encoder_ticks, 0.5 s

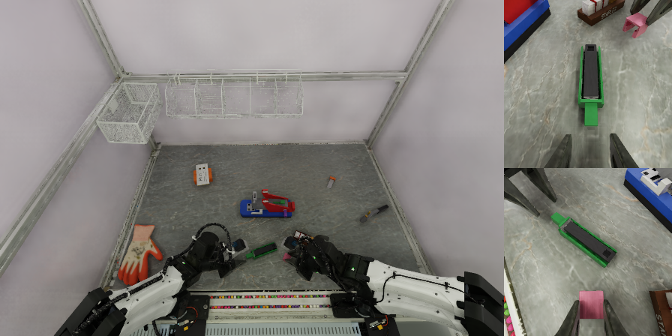R joints 59 52 16 -7 0 -1, 139 -72 62, 37 63 -68, 87 -50 1, 23. L joints -37 53 6 6 25 21, 150 100 37, 28 -74 -61, -93 -36 0, 35. Camera -118 54 881, 63 0 -78, -1 -100 -1
2719,2644,2235,1967,2049,2031,23,1623,2646,2116,2111,2327,2281,35

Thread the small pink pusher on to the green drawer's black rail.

2722,2640,2224,1970,2053,2038,0,1614,2678,2114,2156,2320,2274,34
